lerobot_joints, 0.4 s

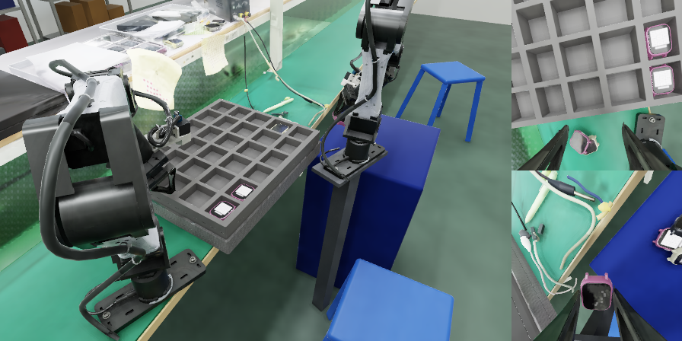R joints -67 76 34 -50 -31 -35, 149 -436 38, 48 22 -85, -42 -79 -44, 41. L joints -22 57 46 -68 18 63, 141 198 122, 6 -35 -93, -100 -6 -4, 70. Camera -402 403 581, 59 -51 -62, -65 -76 0
{"right_j1.pos": -67.2, "right_j2.pos": 76.5, "right_j3.pos": 34.4, "right_j4.pos": -49.6, "right_j5.pos": -31.4, "right_j6.pos": -34.9, "right_grip.pos": 45, "left_j1.pos": -22.4, "left_j2.pos": 56.6, "left_j3.pos": 45.9, "left_j4.pos": -68.2, "left_j5.pos": 17.8, "left_j6.pos": 63.1, "left_grip.pos": 76}

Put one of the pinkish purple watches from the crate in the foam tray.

{"right_j1.pos": -49.3, "right_j2.pos": 68.5, "right_j3.pos": 42.8, "right_j4.pos": -65.1, "right_j5.pos": -23.1, "right_j6.pos": -61.2, "right_grip.pos": 38, "left_j1.pos": -2.7, "left_j2.pos": 49.3, "left_j3.pos": 37.4, "left_j4.pos": -58.3, "left_j5.pos": 14.4, "left_j6.pos": 38.0, "left_grip.pos": 76}
